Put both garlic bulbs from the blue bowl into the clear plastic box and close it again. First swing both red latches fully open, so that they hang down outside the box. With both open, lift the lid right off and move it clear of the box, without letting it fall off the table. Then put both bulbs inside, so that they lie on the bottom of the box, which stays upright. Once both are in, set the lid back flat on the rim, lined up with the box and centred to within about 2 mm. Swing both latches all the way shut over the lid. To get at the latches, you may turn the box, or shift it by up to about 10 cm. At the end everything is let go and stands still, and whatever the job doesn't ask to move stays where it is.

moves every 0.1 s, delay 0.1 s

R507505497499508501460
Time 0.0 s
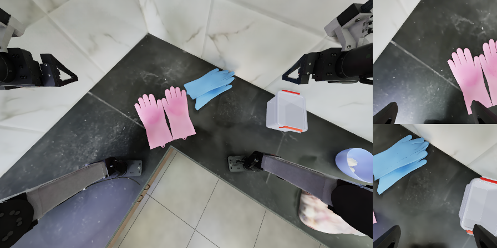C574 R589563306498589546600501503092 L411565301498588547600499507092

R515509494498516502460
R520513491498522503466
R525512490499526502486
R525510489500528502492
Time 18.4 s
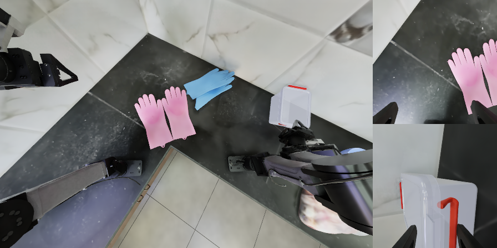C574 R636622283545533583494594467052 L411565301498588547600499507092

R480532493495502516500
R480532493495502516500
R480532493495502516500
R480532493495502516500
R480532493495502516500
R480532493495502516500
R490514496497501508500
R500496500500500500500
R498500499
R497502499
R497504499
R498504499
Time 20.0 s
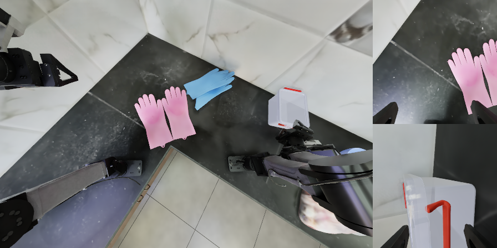C574 R636624282544536582489593465070 L411565301498588547600499507092

R500496502
R500496502
R500496501
R500496501
R500496501
R500496502
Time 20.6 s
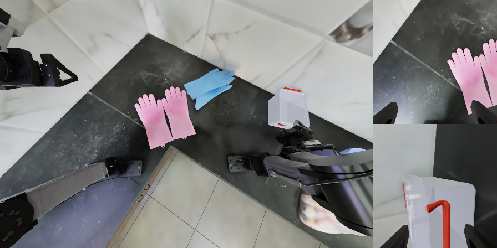C574 R636624282545536582489593465071 L411565301498588547600499507092

R500496501
R501496501
R501497501
R501497501
R501497501
R501497501
R501497501
R501497501
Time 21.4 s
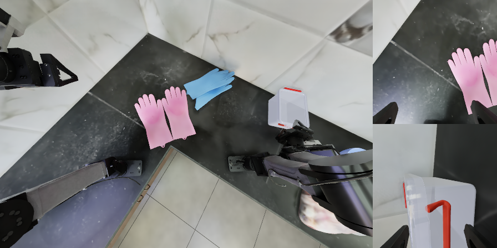C574 R636624282545535582490593465071 L411565301498588547600499507092

R501498501
R500498501
hold
R497497495
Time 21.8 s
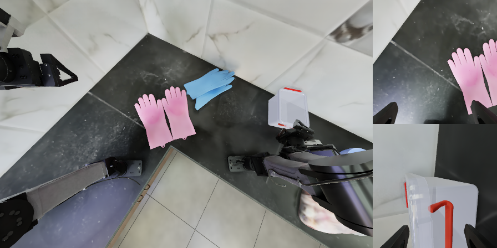C574 R636624282545535582491593466071 L411565301498588547600499507092

R494494489
R489491482
R483494478498498502500
R480501484492490503521
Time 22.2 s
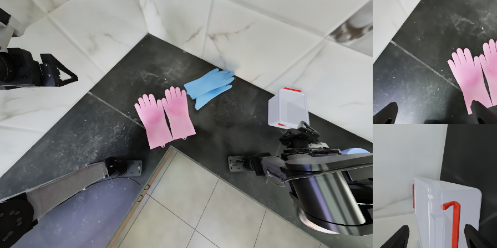C574 R636618277550530581496595468071 L411565301498588547600499507092

R480506491486483503521
R483503498483478501511
R484501498482476499500
R482503497481475499500
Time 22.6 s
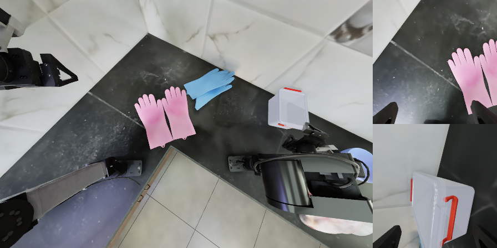C574 R635615274539540583504589455091 L411565301498588547600499507092

R481502497480475498500
R480500497480475498500
R481498496480475496500
R481499495479476497500
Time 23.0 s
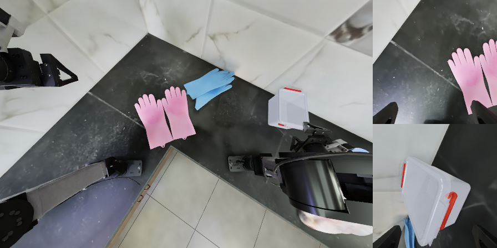C574 R635613273525553581520579442091 L411565301498588547600499507092

R480499495479476498500
R481498495478476498500
R482498495478476498500
R482498494478476499500
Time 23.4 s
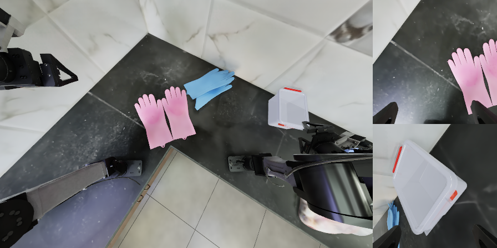C574 R635611273513566574539565435091 L411565301498588547600499507092

R482497494477476499500
R483496493477476499500
R484496493477476499500
R484496492477477499500
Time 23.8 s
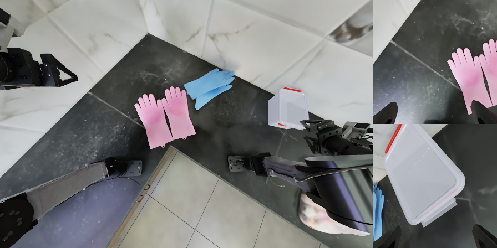C574 R634608274504578562558549435091 L411565301498588547600499507092

R485496492476477499500
R485495492476478499500
R487495492476478499500
R488496491476478499500
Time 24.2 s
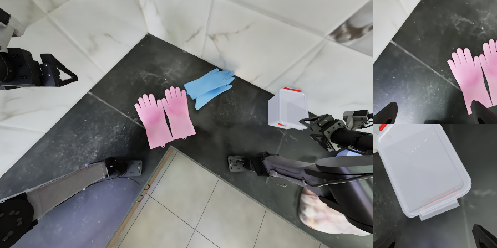C574 R634605276499588547574532441091 L411565301498588547600499507092

R489496491475478499500
R489497491475478498500
R490497491474478498500
R491500490474478498500
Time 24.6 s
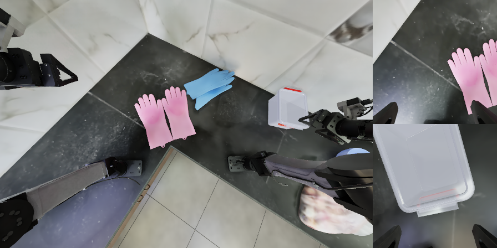C574 R634604279497595530587517453091 L411565301498588547600499507092

R493503490474478498500
R493506487477482499500
R492507485480485499500
R493507484482488500500
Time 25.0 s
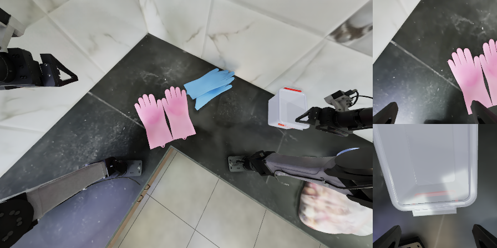C574 R635606281499599514594505467091 L411565301498588547600499507092

R493507486484489500500
R493507486485491501500
R493504487488493502500
R493502487490495502500
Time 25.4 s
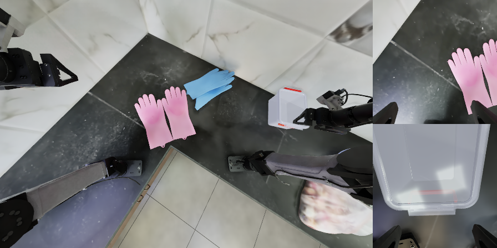C574 R634607281501600507596501474091 L411565301498588547600499507092

R493501487491496503500
R492501488492496503500
R492501489492496504500
R491501490493497504500
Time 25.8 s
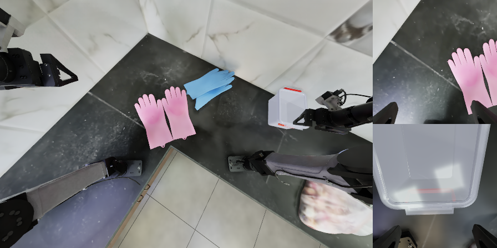C574 R635608280501600504597500475091 L411565301498588547600499507092

R492500491494498504500
R494497494497499502500
R497497497
R498498499
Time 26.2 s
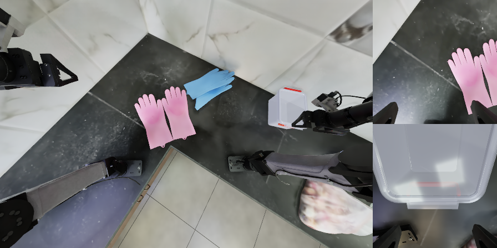C574 R633608278498600499597501477091 L411565301498588547600499507092

hold
hold
R501498501
R501498501
R501499501
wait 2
R500507500
R499513499
R499516498
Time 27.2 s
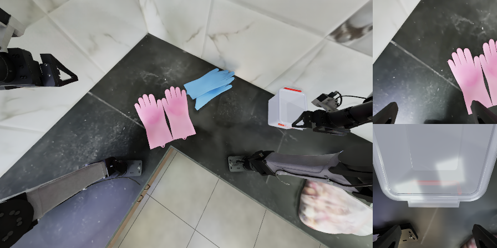C574 R633608278498600498597502477091 L411565301498588547600499507092

R499519499
R500517501
R501515503
R501515503
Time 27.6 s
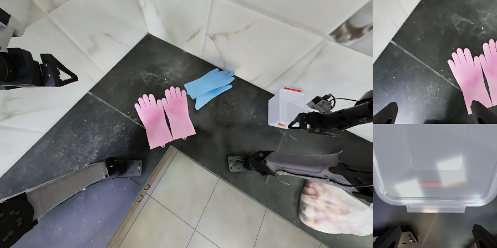C574 R632612277497600498597503477091 L411565301498588547600499507092

R501512503
R501511505
R502510507
R501511508
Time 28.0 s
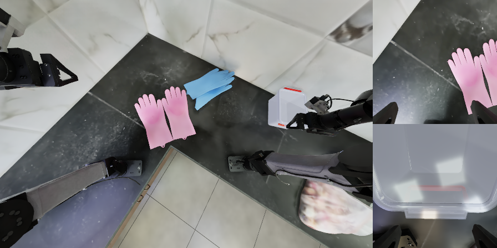C574 R632614278498600499598501479091 L411565301498588547600499507092

R501511506
R501511503
R501510502499503501500
R501511501499504501500
